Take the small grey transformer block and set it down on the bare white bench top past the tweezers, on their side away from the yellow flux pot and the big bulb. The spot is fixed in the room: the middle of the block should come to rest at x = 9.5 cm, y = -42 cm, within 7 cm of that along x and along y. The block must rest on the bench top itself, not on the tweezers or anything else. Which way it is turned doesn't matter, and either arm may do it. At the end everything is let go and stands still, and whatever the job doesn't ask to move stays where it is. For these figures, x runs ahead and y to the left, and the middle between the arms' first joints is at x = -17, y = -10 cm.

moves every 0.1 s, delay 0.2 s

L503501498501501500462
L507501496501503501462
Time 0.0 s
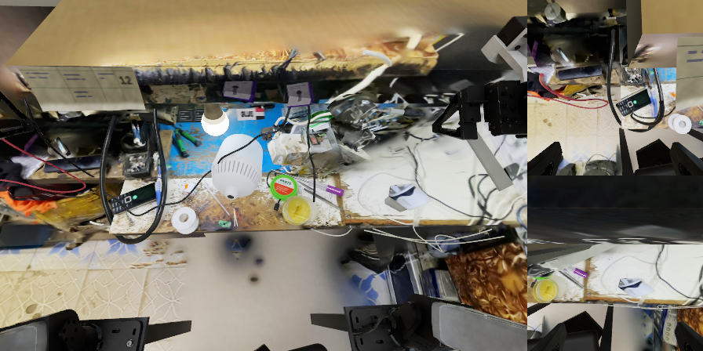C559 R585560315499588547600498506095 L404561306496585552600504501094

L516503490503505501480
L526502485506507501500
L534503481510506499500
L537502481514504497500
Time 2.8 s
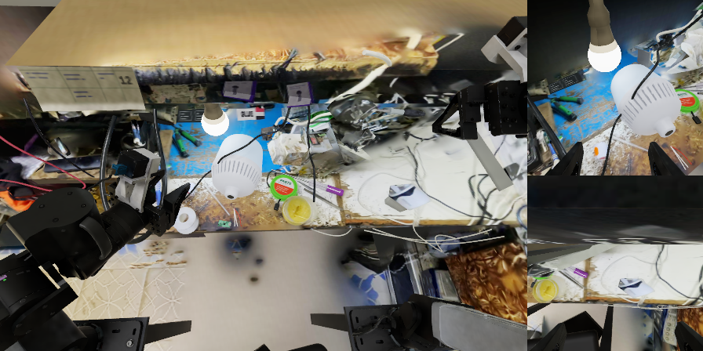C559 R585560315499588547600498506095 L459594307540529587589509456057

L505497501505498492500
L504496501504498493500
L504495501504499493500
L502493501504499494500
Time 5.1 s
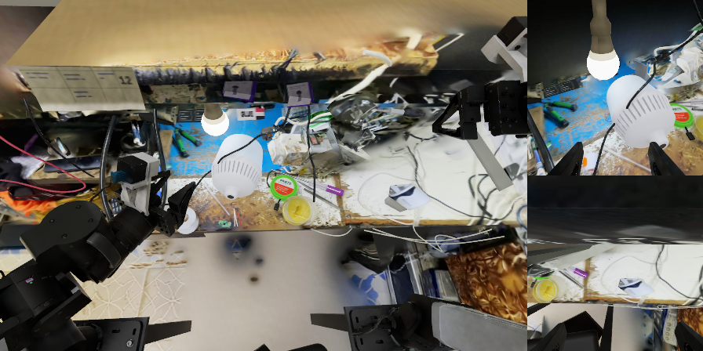C559 R585560315499588547600498506095 L461594308540522589591503459057

L499500504501500500486
L499502507500499501486
L497508516500497502492
L496513522499496504500
L492513532500494504500
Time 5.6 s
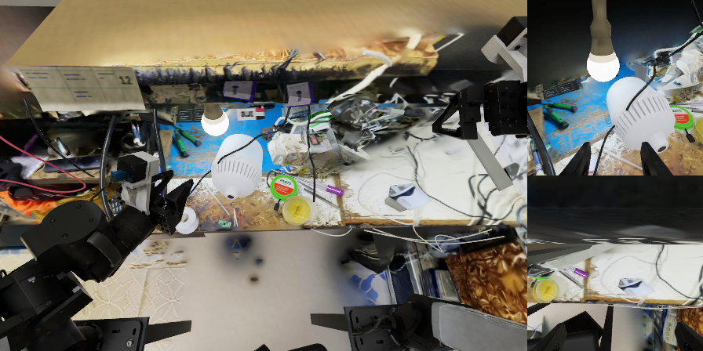C559 R585560315499588547600498506095 L461596310538523589592503460044

L491511538502493504500
L495498531505496501500
L496492534508496501500
L495492538509496501500
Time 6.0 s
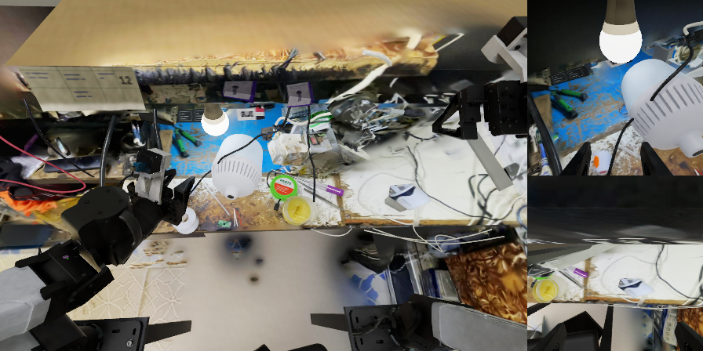C559 R585560315499588547600498506095 L458605318529530591594507467044

L496493534508496501500
L494496536508496500500
L493494538509496499500
L493494535508496499500
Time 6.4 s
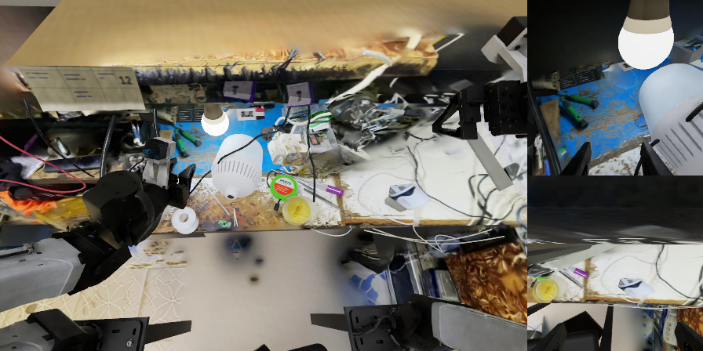C559 R585560315499588547600498506095 L456607326524527593596510472044

L495496536507497494500
L496495539506497490500
L497496534505498490500
L498498533502498485500
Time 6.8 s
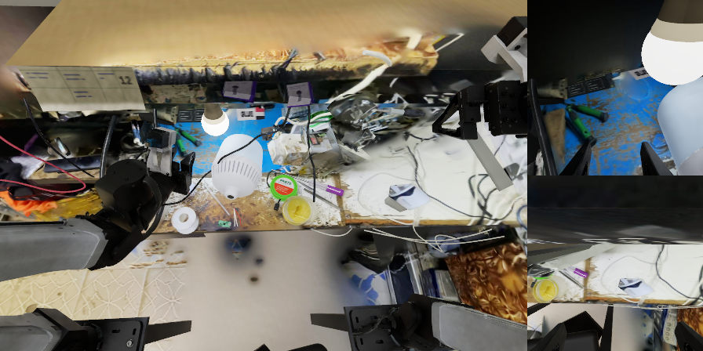C559 R585560315499588547600498506095 L453609337519523596597508479044

L500498533500499481500
L500500542497500477500
L500502545495501475500
L502501544496503482500
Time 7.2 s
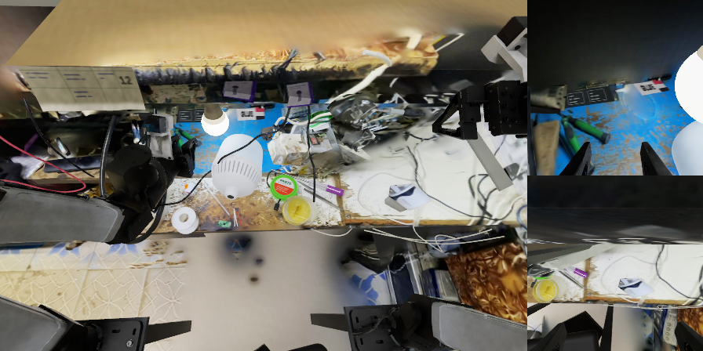C559 R585560315499588547600498506095 L453609350518518597598490483044

L503504538496505489500
L504507529496505495500
L503509523497505501500
L502510520497504505500
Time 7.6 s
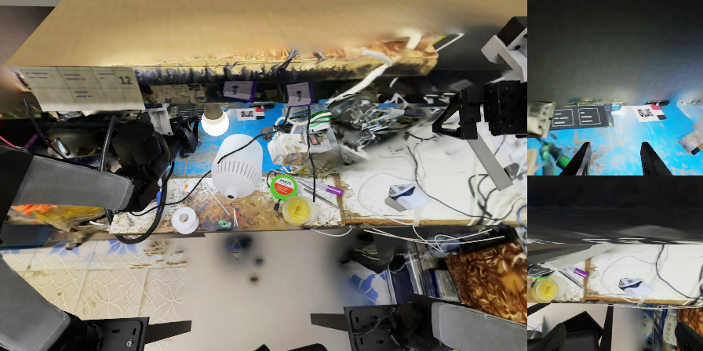C559 R585560315499588547600498506095 L453606362522515596596478482044

L501510519498504508500
L499509516499503508500
L499511514499503508500
L499512512499503508500
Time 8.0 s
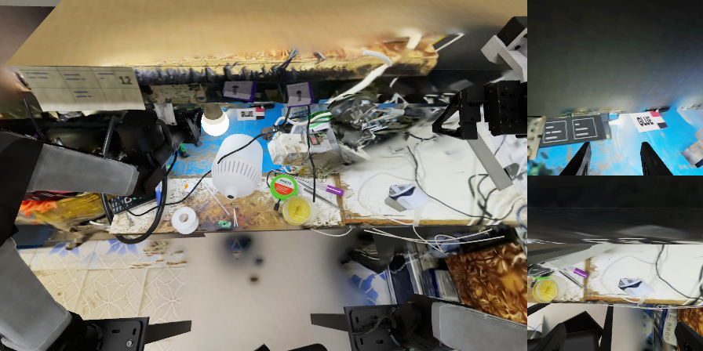C559 R585560315499588547600498506095 L455605368524515596596481479044

L499512512499503508500
L498511512499503508500
L498510512499502508500
L499511511499502508500
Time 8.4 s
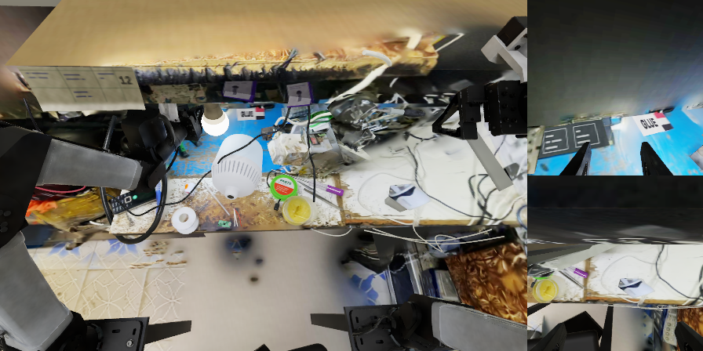C559 R585560315499588547600498506095 L455606370524515596596486478044

L499511508499502506500
L498512506498502505500
L498511504498501503500
L498509504498501503500
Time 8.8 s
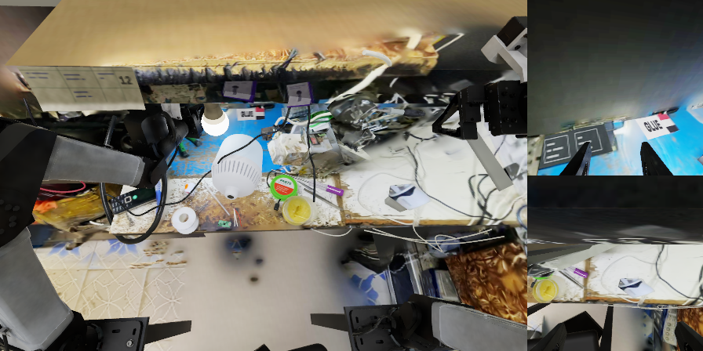C559 R585560315499588547600498506095 L456606372524515596597490477044

L497509504498501502500
L497509504498501502500
L498509504498501502500
L498509504498501502500
L498509504498501502500
L497509504498501502500
L497509504498501502500
L498508503498501502500
L498507503498501502500
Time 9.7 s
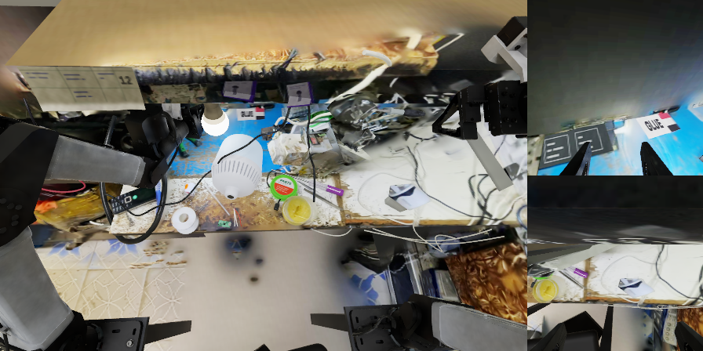C559 R585560315499588547600498506095 L455607372524515596597491477044

L498506503
L498506503
L498506502
L498506502
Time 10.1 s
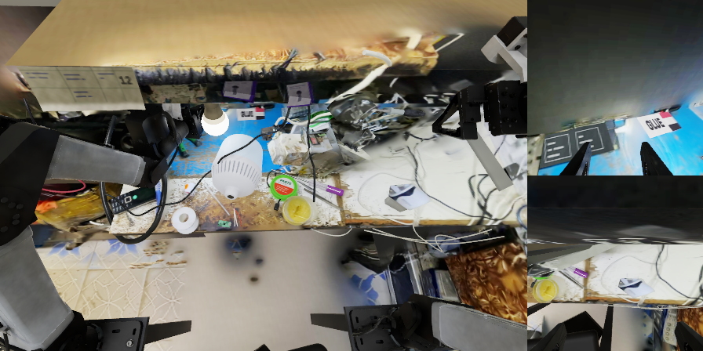C559 R585560315499588547600498506095 L455607372524516596597491477044

L498505502
L499505502
L499504502
L499505501
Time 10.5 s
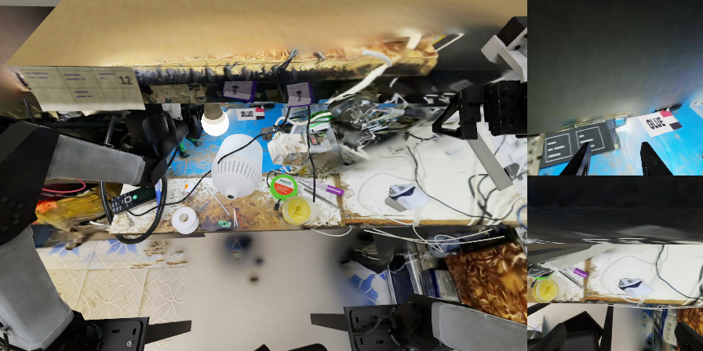C559 R585560315499588547600498506095 L455608373525516595597491476044

L499504501
L499504501
L499504501
L499504501
L499504504
L500504507
L502503512499501501500
L505503515
L510506518500503503500
L513511519501505505500
